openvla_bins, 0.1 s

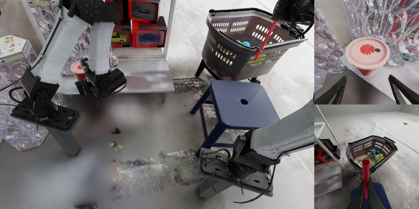R 394 -292 543, 17 -38 91, 97 24 -8, 9. L -323 -117 807, -62 -34 71, 76 -46 45, 94. Camera 690, 9 -62 -78

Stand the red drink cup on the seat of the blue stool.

128 128 128 128 128 128 0 126 127 129 128 128 128 255
